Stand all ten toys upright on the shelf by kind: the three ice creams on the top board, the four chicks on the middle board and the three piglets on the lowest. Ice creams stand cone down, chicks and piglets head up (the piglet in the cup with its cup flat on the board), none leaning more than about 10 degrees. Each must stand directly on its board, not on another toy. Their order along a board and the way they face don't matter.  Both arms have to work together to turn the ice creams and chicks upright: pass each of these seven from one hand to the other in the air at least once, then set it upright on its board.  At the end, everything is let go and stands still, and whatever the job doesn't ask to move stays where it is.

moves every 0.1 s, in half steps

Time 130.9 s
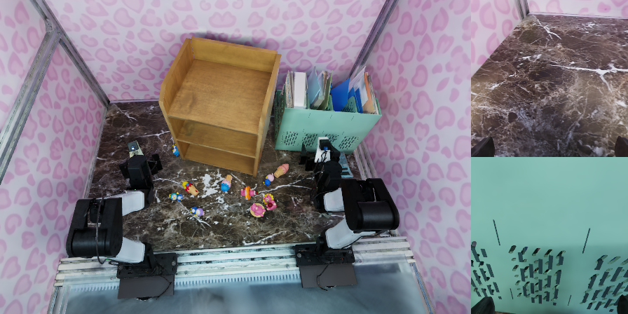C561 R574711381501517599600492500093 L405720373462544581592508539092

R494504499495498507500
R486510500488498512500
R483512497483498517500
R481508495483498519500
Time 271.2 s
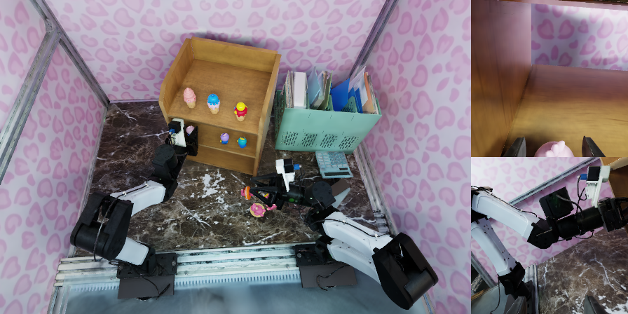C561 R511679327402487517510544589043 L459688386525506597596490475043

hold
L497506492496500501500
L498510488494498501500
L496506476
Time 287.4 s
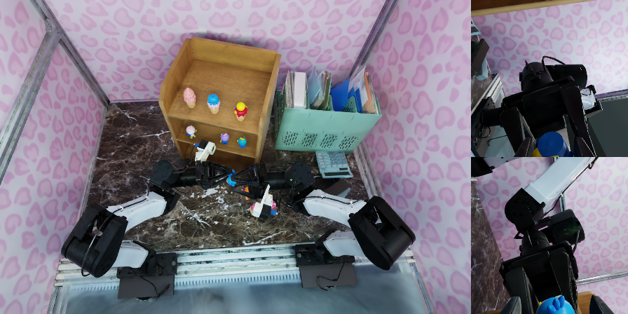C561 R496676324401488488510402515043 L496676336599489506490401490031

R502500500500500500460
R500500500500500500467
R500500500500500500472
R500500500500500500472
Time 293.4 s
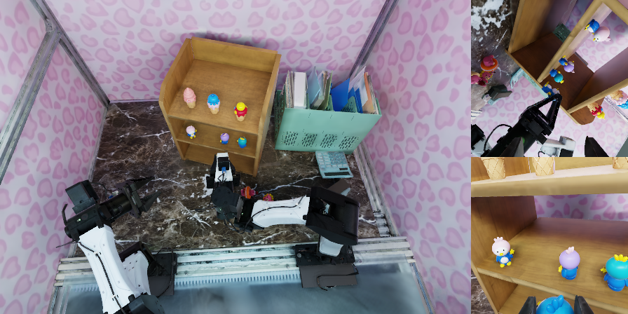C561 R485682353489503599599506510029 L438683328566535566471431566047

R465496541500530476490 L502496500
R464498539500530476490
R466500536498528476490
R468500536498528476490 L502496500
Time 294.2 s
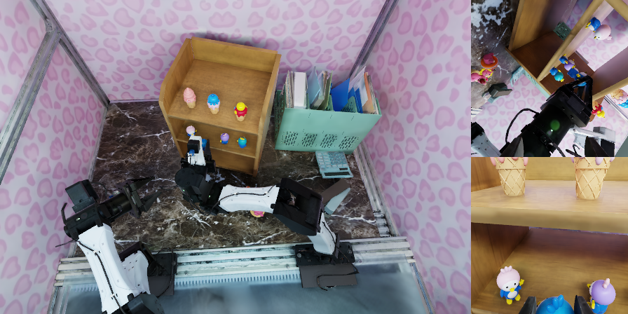C561 R471678365510502600600497490029 L438682328567535565471431566047

R479518579
R488524592502496500490
R497532586502498500490
R497538576
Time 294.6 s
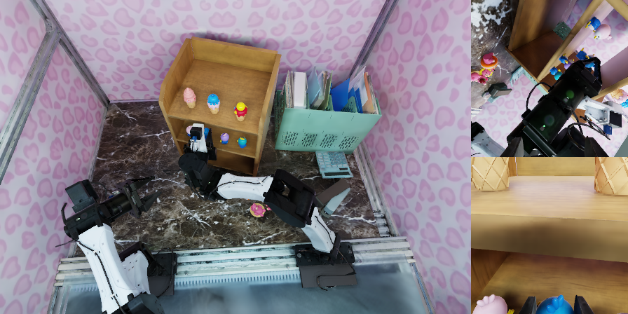C561 R472682379512502599599497488029 L438682328567535565471431566047

R493546542500498498490
R491548518
R488538502
R487534496500498500490
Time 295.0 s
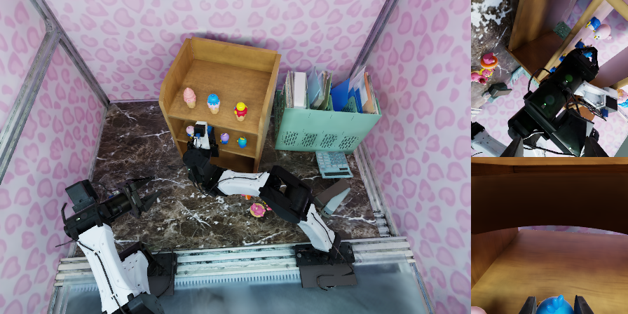C561 R474686383513502599599498487029 L438682328567535565471431566047

R487526496
R487522496497500494490
R487520496497500494490
R487520496497500494490
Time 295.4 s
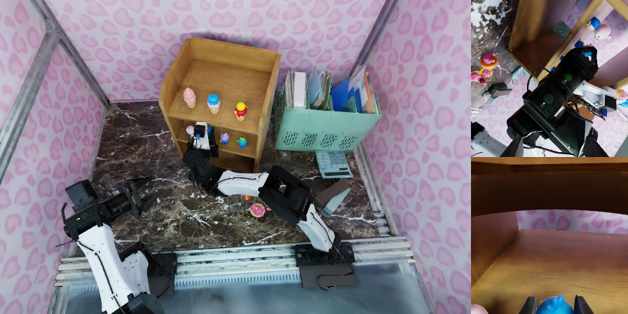C561 R473687383513502599599498488029 L438682328567535565471431566047

R487520496
R487518496
R487518498
R489516498
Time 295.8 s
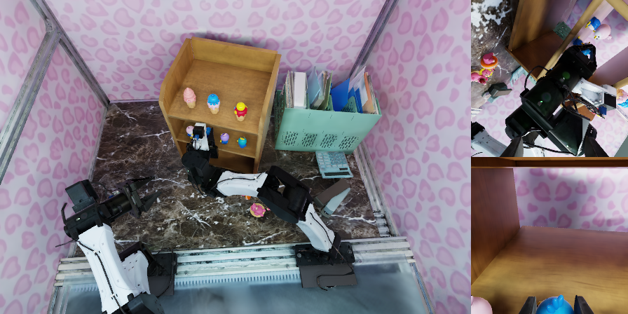C561 R472688383512502599599497488029 L438682328567535565471431566047

R494508499
R496508499
R498508498
R498508498
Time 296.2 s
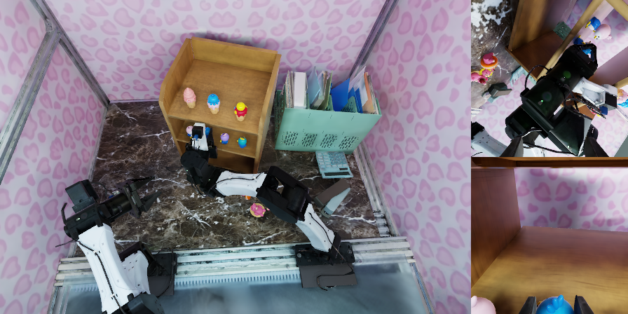C561 R472688383512502599599497488029 L438682328567535565471431566047

R500508500
R500508500
R500508500
R500508498
R500508500
R500508500
R500508500
R500506500
R500506500500498498515
R500506500500498498515
R500508500500498498514
R502494500
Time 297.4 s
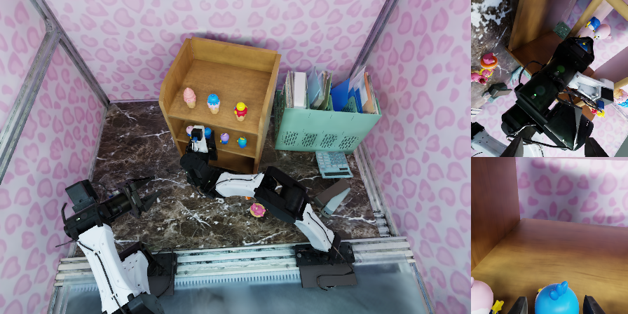C561 R472692382512504599599493488042 L438682328567535565471431566047

R502478502503500506500
R502474502503500508500
R502474500503500508500
R504474497503502508500
R504474489503502506500
R507474481503504506500
R507474468503504506500
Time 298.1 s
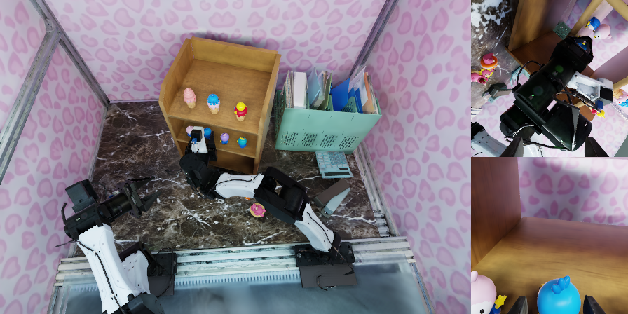C561 R471692381512504599599493489042 L438682328567535565471431566047

R511472457501506506500
R512464439501508506500
R511460425501508506500
R498454409500496502500 L497502505503500506500
